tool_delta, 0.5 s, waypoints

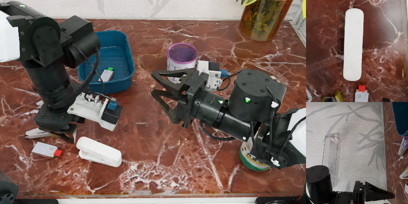R 18 371 361, -84 2 55, 2 100 -1, 50. L -154 456 309, 9 100 -4, -21 -2 -98, 48. Camera 571, 2 76 65, 100 -2 0

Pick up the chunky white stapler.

R500500500500500500499 L518492512500487507501
